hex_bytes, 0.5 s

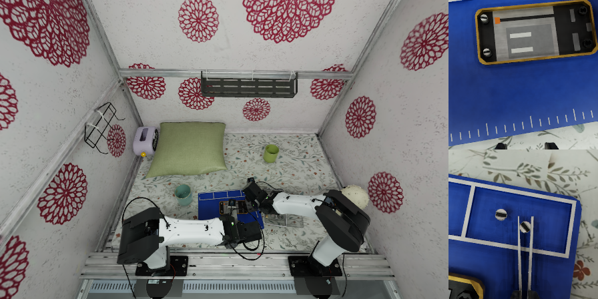R 153 850 405, -9 87 49, 96 -5 26, 6. L 38 790 266, 4 86 50, 100 -1 -6, 28. Camera 868, 1 75 66, 100 -2 0

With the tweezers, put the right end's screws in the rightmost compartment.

8008008007FE805807F74800800800800800800B1E
